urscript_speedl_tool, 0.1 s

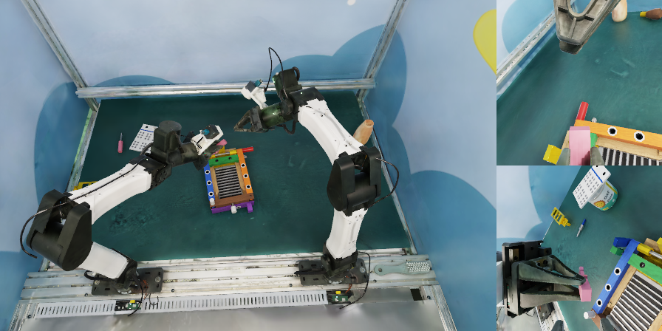R -23 684 566, -86 51 1, 43 72 55, 24. L -91 732 539, 73 40 55, 48 27 -83, 13. Camera 946, 0 84 54, 100 0 0

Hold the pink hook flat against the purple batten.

speedl(in_tool([0.000, 0.000, 0.000, 0.00, 0.00, 0.00]), a=5) # right
rq_move(190) # right
speedl(in_tool([0.000, 0.000, 0.000, -0.03, -0.01, 0.00]), a=5) # left
rq_move(255) # left
